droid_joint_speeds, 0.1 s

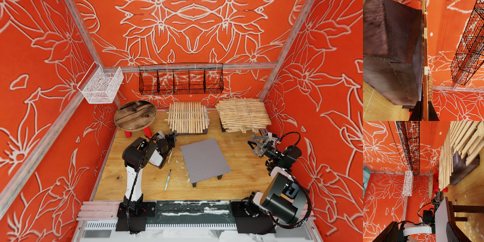R joints -39 69 22 49 -84 89, 285 -321 232, 71 70 1, 5 -4 -100, 57. L joints -26 118 37 78 -3 -91, 439 102 112, 92 -38 -5, 5 -1 100, 6. Camera -159 35 909, 66 2 -75, 0 -100 -3

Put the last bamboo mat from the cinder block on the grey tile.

[-0.01, 0.07, -0.02, 0.22, -0.03, 0.17, 0.40, 0.00, -0.51, 0.07, -0.58, 0.00, 0.01, 1.00]
